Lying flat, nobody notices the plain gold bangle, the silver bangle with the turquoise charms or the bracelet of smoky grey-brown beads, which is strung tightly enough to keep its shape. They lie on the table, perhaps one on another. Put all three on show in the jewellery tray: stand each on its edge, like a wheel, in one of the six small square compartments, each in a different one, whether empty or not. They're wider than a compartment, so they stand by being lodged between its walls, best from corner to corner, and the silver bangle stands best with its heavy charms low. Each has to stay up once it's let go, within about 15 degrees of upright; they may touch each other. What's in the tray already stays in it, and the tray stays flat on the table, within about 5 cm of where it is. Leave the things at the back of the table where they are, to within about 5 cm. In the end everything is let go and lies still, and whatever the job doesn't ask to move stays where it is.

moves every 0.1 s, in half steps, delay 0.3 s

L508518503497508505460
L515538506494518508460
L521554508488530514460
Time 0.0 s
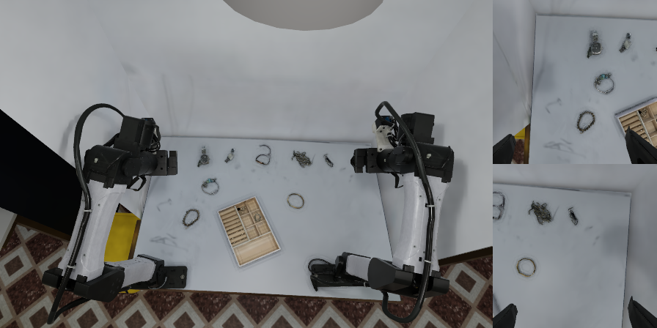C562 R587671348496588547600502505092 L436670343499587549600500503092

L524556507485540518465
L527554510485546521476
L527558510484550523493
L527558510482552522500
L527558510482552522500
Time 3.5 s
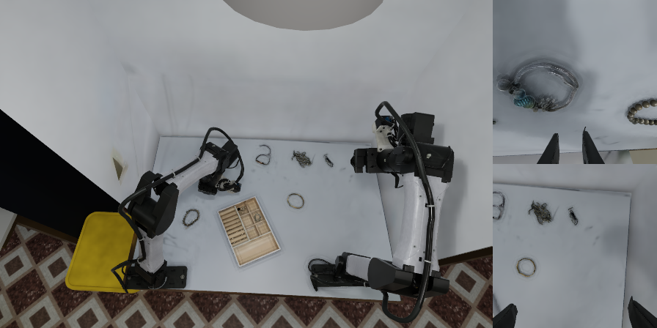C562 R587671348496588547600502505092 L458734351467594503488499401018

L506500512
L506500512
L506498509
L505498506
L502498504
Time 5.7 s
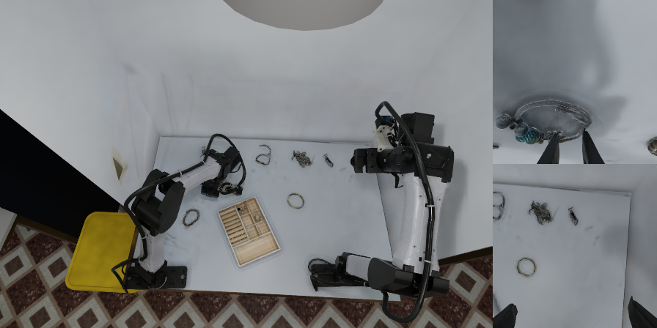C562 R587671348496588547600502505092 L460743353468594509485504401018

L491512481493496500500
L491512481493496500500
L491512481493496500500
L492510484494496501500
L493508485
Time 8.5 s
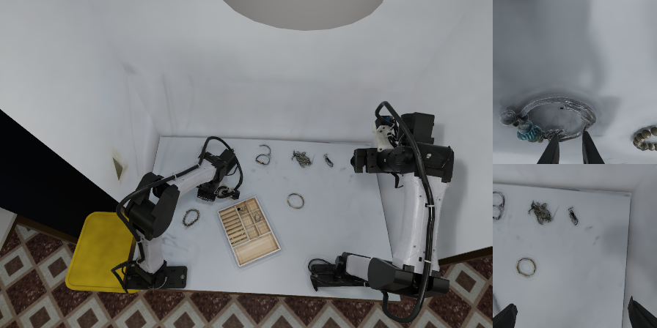C562 R587671348496588547600502505092 L458742349471595506483501402018

L491494489500498500500
L491496489
L490500486500496503500
L494500491
L494504491
L494506491
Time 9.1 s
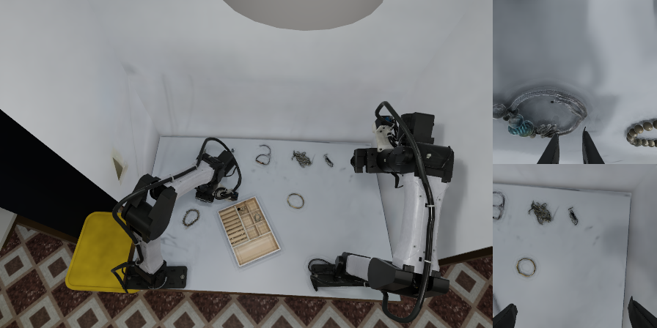C562 R587671348496588547600502505092 L456741347471595506483500401018

L496504492
hold
hold
hold
hold
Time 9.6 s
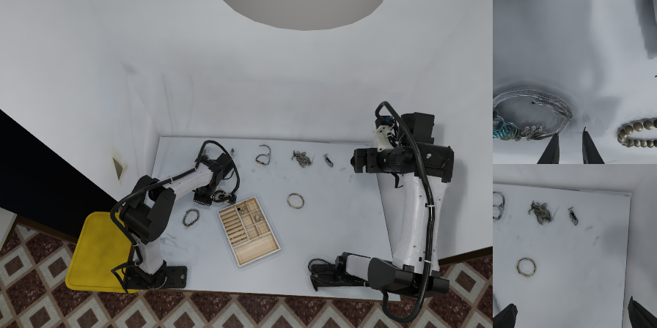C562 R587671348496588547600502505092 L455742345470595504483499401018

hold
hold
hold
L500504500502500501505
L500510500500500500505
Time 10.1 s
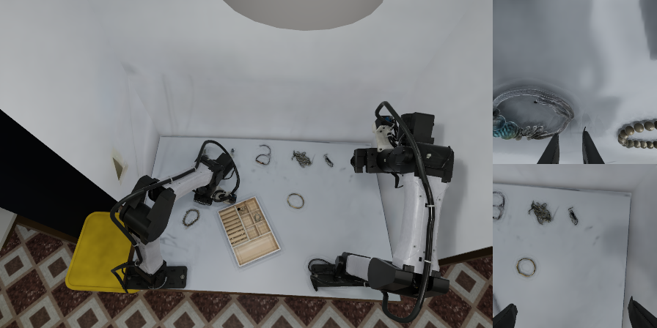C562 R587671348496588547600502505092 L455742345470595505484500401018

L498512499
L498514499
L500516497
L500516497
L498514496
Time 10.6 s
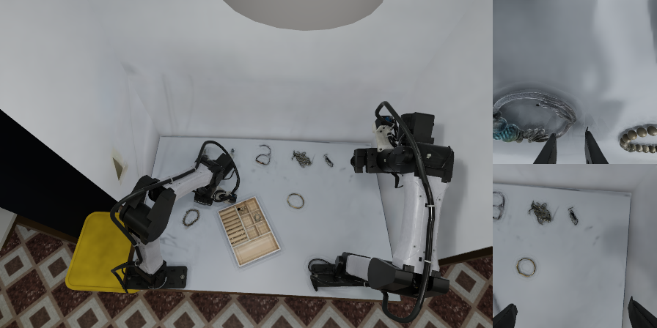C562 R587671348496588547600502505092 L455743345471595506485501401022

L498514496
L499512494
L498512496
L498512496
L498512496
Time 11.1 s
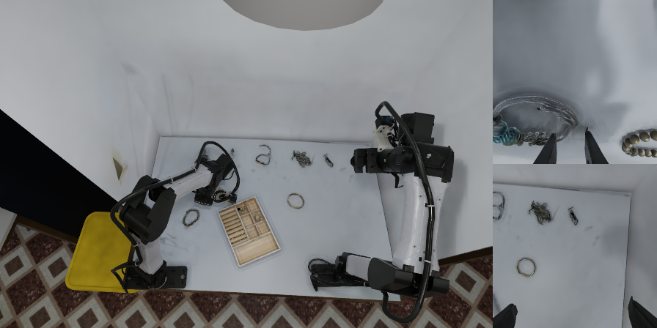C562 R587671348496588547600502505092 L455744345471596506485502401022

L498512496
L498512496
L498510496
L500506497
L500506497
L500506497
L500506497499502502478
L500506497499502502478
L500506497499502502494
L499506494
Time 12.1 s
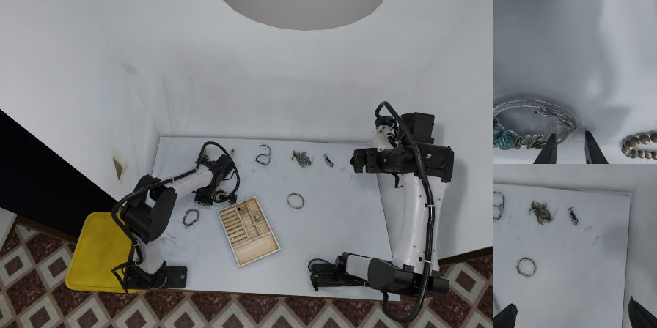C562 R587671348496588547600502505092 L455744345471595506485501401014

L499506494
L499506494
L499504494
L499504494
L501504496
L501504496
L501504496
L501504496
L501504496
L501504496
L501490498
L502476501
L519462501495500489498
L538446502493500478498
L558440512495500462498
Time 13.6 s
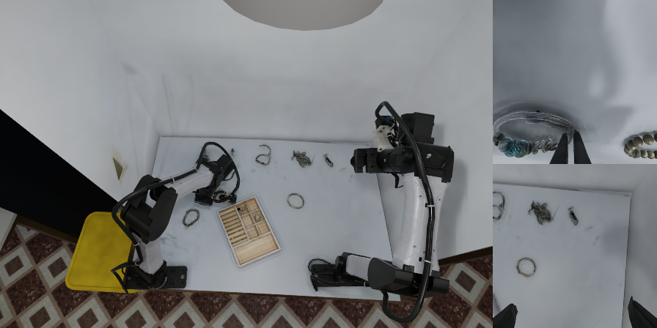C562 R587671348496588547600502505092 L455744345469595506485501401003

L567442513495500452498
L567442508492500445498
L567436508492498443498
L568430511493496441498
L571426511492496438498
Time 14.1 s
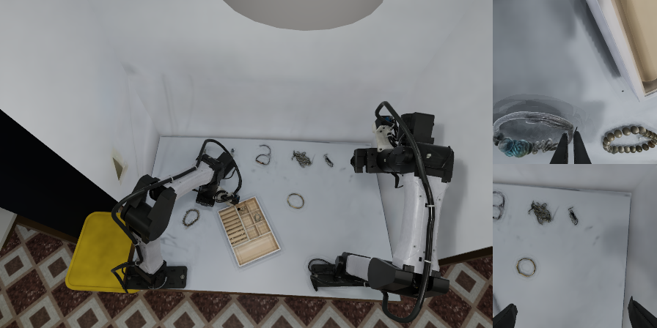C562 R587671348496588547600502505092 L460742341480598494484490402003

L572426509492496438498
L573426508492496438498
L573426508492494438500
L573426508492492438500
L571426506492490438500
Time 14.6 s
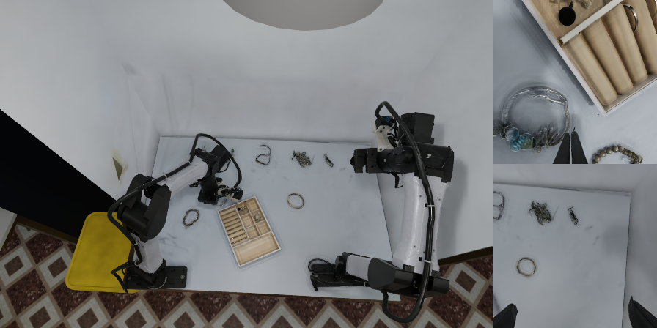C562 R587671348496588547600502505092 L469739338510597479484481403000

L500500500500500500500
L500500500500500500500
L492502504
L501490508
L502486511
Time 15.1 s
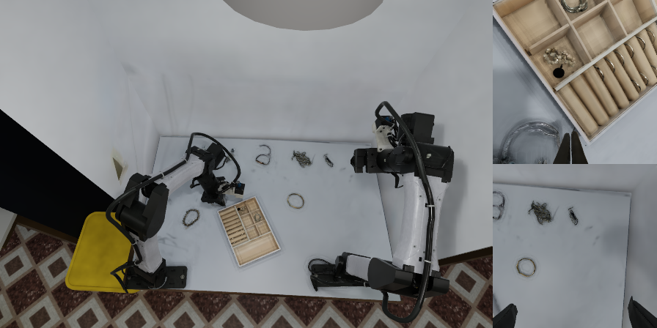C562 R587671348496588547600502505092 L477736335531590470484474405000

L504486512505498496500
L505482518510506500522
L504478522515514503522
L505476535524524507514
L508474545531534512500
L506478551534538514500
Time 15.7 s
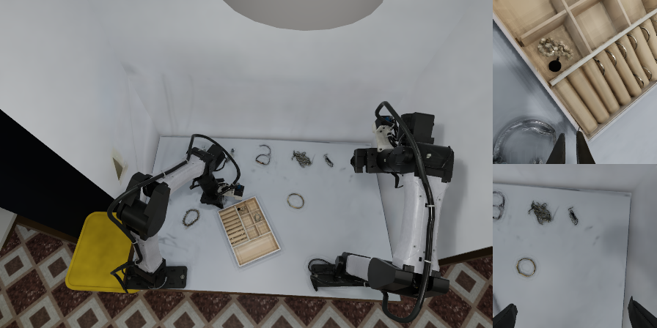C562 R587671348496588547600502505092 L476737334529590469484473405015

L502482553536540515500
L499486553535540517500
L498488555536540518500
L501490554536540518500
L501492554535538517500
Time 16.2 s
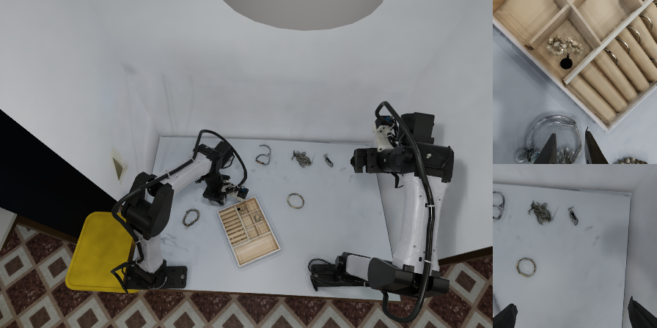C562 R587671348496588547600502505092 L477736340517596478466484407022

L501488547528530512500
L502488543526528511500
L504486542527528510500
L507486539527526510500
L505490535528530512500
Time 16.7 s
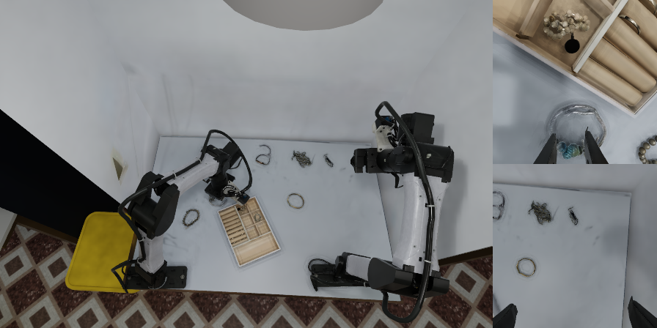C562 R587671348496588547600502505092 L476738344502599489447492415022

L500494532530534516500
L495496521529534518500
L490494515526532518500
L492482514521520512500
L495472518517512504500
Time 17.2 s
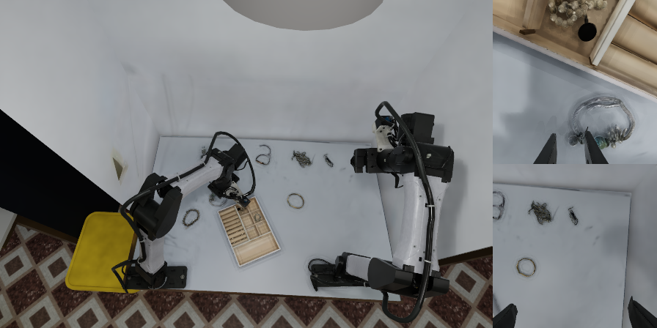C562 R587671348496588547600502505092 L477740349496600504433500426022

L499468519514506500500
L500466517513504499500
L501466516513502499500
L501466516511502498500
L504468512510502497500
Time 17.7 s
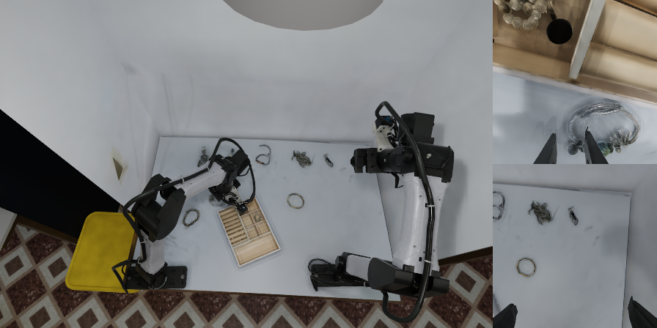C562 R587671348496588547600502505092 L476743349490599509425498434022

L505476511508500496500
L504486508
L504494505
L502498504
L503498502
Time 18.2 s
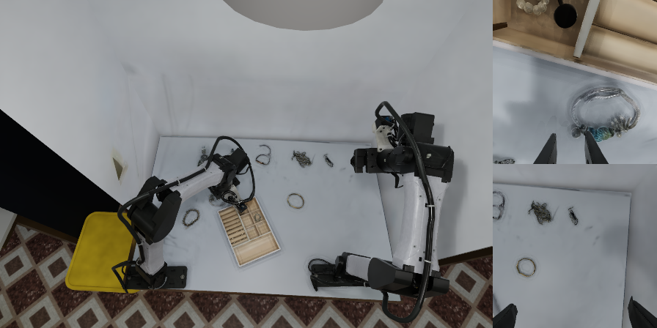C562 R587671348496588547600502505092 L476739350491599513425502434022

L503498502
L503498502
L503498502
L503498502
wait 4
L498506496500500503500
L497514490499498504500
L496514488
L493522485498498506500
L489528485497498505500
L485528482495498507500
L482532480493498507500
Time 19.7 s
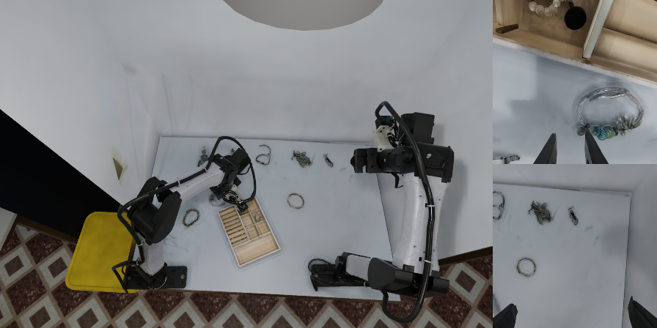C562 R587671348496588547600502505092 L477739351492598515425504434022

L484534484493498507500
L486536485493498507500
L485538482491498509500
L484540481491500509500
L484542481490500510500
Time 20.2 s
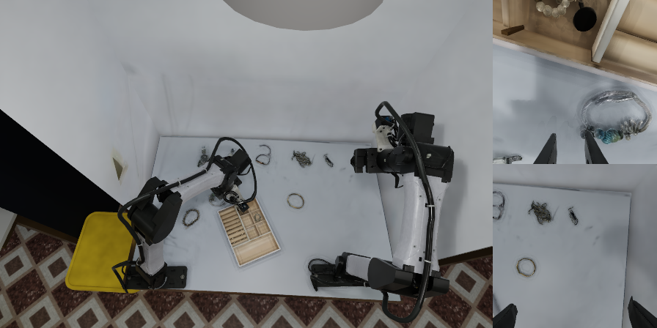C562 R587671348496588547600502505092 L478739352493598517425506434022

L482542480490500510500
L482542480490500510500
L482542480489500509500
L482542477488500511500
L480542476488500511500
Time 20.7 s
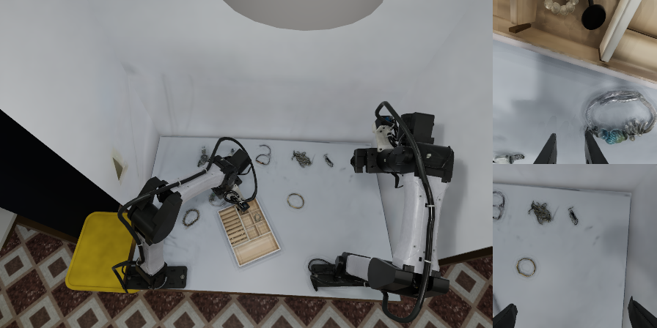C562 R587671348496588547600502505092 L479739352493598518425507434022

L482542477488500511500
L482534480490500510500
L489520488494500505500
L495506494
hold
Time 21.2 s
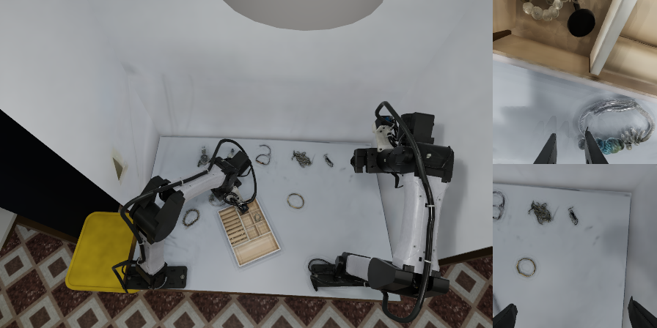C562 R587671348496588547600502505092 L477743351491598515425503434022

hold
L500502500
L500504500
L500504500
L500504497
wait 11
L497502500500500500479
L497502500500500500479
L502502504501500498494
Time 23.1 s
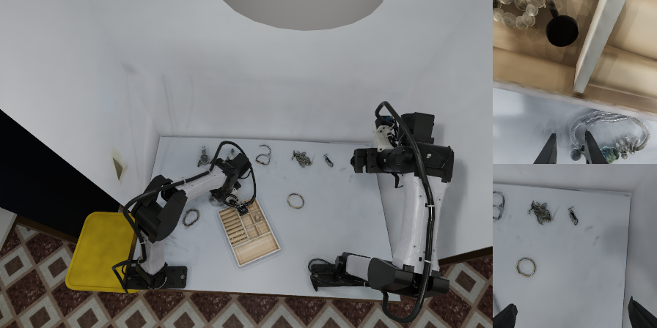C562 R587671348496588547600502505092 L476744350489598514425501434022

L505502503
L505502503
L505502503
L505502503
L505502503
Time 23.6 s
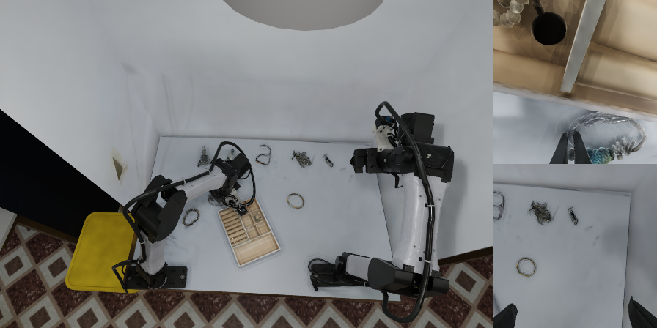C562 R587671348496588547600502505092 L475745349487598514425499434004

L505502503
L505502503
L505502503
L505502503
L505502503
L505502503
L507482507
L507462510
L512434514
L522410525506500492497
L524398529510500490497
L520394524512500489497
L517414522514500488497
L520428524516500484497
L518442523515500486497
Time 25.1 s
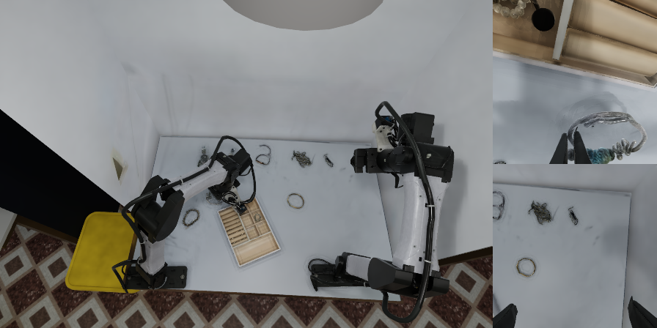C562 R587671348496588547600502505092 L474737348483598508425493434004

L517448522514500488497
L517448522514500488497
L518448520514500488497
L515454518510500490497
L507472510505500493497
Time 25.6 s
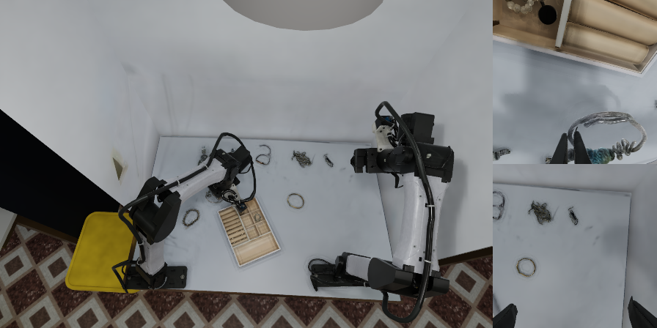C562 R587671348496588547600502505092 L475734349484598510425494434004

L502492504
hold
hold
hold
hold
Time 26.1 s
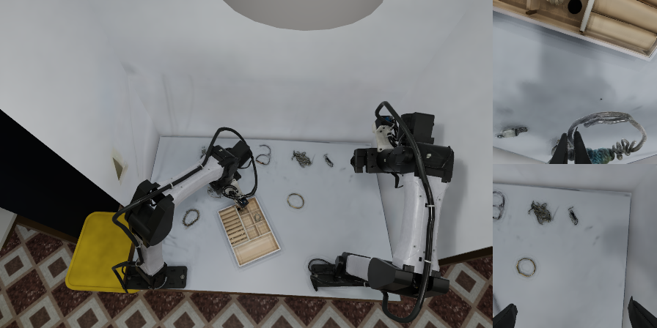C562 R587671348496588547600502505092 L477727351489598515425501434004

L510498497497498490497
L519494494494498481497
L527490492490496469497
L530486492487494459497
L531488490483494454497
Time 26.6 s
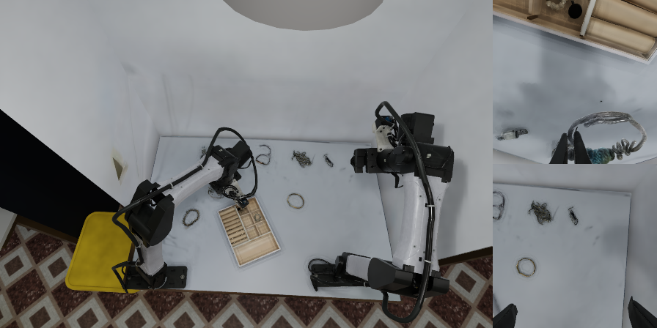C562 R587671348496588547600502505092 L478727350491599513425502434004

L533494481480496452497
L535500475477498452497
L536500474477498452497
L536498474476498451497
L536496474477498449497
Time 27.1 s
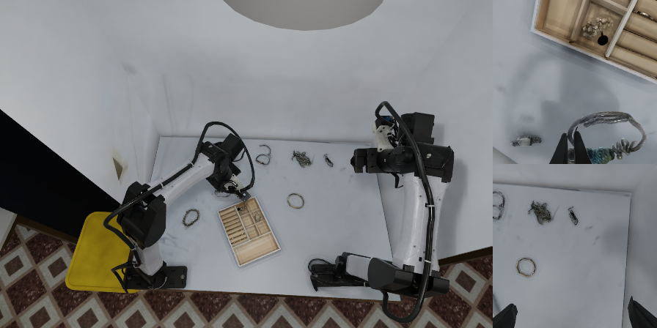C562 R587671348496588547600502505092 L484724351516598508431517430004

L536494474477498449497
L537494472475496448497
L537492472474496450497
L535492471473496449497
L535492471473496449497
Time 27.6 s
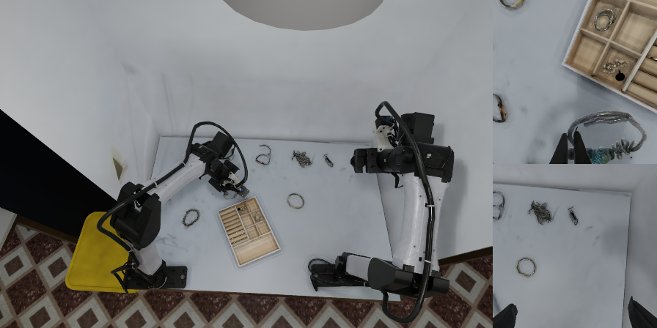C562 R587671348496588547600502505092 L490723349545589499439530427004

L535492471473494449497
L534492470470494449497
L530492468467496450497
L529494466467496450497
L529500466464496450497
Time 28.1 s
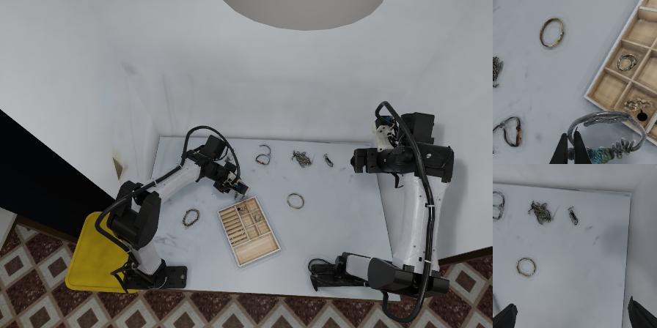C562 R587671348496588547600502505092 L498722349572570494453542422004

L514506466466498469497
L508514464461500475497
L508520474467500474497
L508530474467500474497
L502546472459500481497
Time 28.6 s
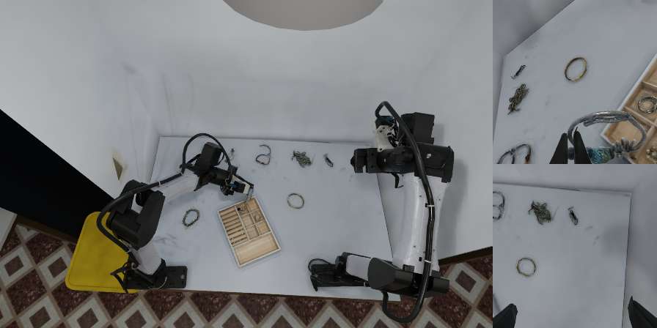C562 R587671348496588547600502505092 L504719347590544492469548418004

L498554472459500486497
L497552473462500488497
L495550477465500495497
L493546478467500501497
L493538483473500503497
